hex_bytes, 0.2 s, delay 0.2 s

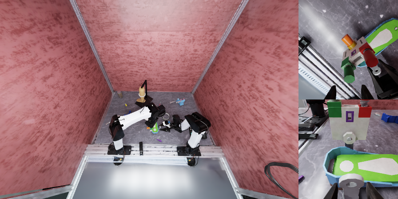R 122 829 325, -96 26 -8, -8 -1 100, 38. L 26 697 295, -1 100 -2, 59 3 81, 34. Camera 873, 1 77 64, 100 -1 0

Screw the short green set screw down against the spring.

800800800800800800FFF800800800800800800A4D
